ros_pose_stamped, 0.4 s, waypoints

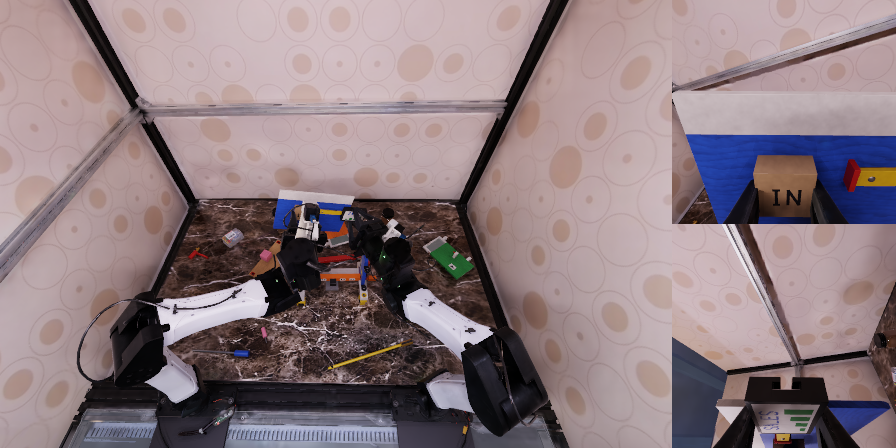R 384 -106 309, 89 46 10, -4 28 -96, 42. L 359 33 341, 98 17 2, 17 -94 -28, 36. Camera -121 -72 885, 64 2 -77, 2 -100 -1
right_pose: {position: {x: 0.3835, y: -0.1061, z: 0.3089}, orientation: {x: -0.523, y: 0.423, z: -0.298, w: 0.677}}
right_gripper: {position: 0.0417}
left_pose: {position: {x: 0.3590, y: 0.0327, z: 0.3410}, orientation: {x: -0.699, y: 0.039, z: -0.695, w: 0.163}}
left_gripper: {position: 0.0359}

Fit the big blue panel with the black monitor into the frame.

right_pose: {position: {x: 0.3836, y: -0.1025, z: 0.3112}, orientation: {x: -0.522, y: 0.425, z: -0.300, w: 0.676}}
right_gripper: {position: 0.0000}
left_pose: {position: {x: 0.3589, y: 0.0333, z: 0.3417}, orientation: {x: -0.699, y: 0.036, z: -0.696, w: 0.163}}
left_gripper: {position: 0.0000}
